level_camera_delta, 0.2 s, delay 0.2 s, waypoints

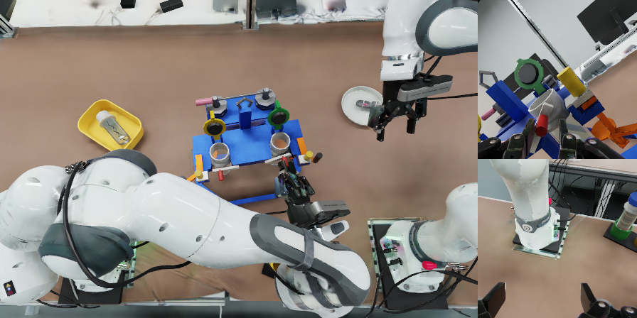R 417 651 289, 17 71 -68, -97 0 -25, 84. L 114 654 206, -23 8 97, 76 63 13, 29. Camera 934, -2 94 33, 100 2 0

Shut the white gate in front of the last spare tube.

R500500501500500500501 L511527502503501498499
